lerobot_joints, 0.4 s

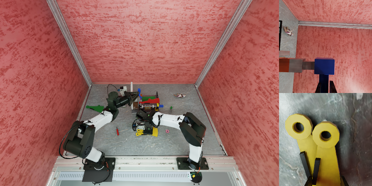R joints 54 111 73 -47 1 -32, 217 -12 26, 6 6 -100, 100 -8 5, 39. L joints -19 87 48 40 38 -90, 380 59 278, 53 -85 0, 0 0 100, 11. Camera -126 56 892, 64 -1 -77, 0 -100 1
{"right_j1.pos": 54.0, "right_j2.pos": 111.0, "right_j3.pos": 73.2, "right_j4.pos": -47.4, "right_j5.pos": 0.8, "right_j6.pos": -31.6, "right_grip.pos": 41, "left_j1.pos": -19.5, "left_j2.pos": 87.3, "left_j3.pos": 47.7, "left_j4.pos": 39.9, "left_j5.pos": 38.4, "left_j6.pos": -90.3, "left_grip.pos": 12}

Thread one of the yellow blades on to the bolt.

{"right_j1.pos": 54.0, "right_j2.pos": 111.0, "right_j3.pos": 73.2, "right_j4.pos": -47.4, "right_j5.pos": 0.8, "right_j6.pos": -31.6, "right_grip.pos": 0, "left_j1.pos": -19.2, "left_j2.pos": 88.1, "left_j3.pos": 46.7, "left_j4.pos": 41.0, "left_j5.pos": 38.6, "left_j6.pos": -89.6, "left_grip.pos": 0}
